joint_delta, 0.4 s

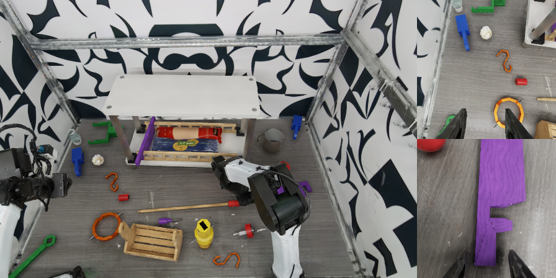R joints 26 115 71 -55 36 105, 323 -251 23, 14 -58 -81, -97 -25 1, 48. L joints 17 60 64 -58 7 11, 267 367 225, 57 6 -82, 10 -100 0, 45. Camera -110 -83 889, 63 0 -77, -1 -100 -1

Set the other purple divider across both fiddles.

R477512474562503473501 L500500500500500500499
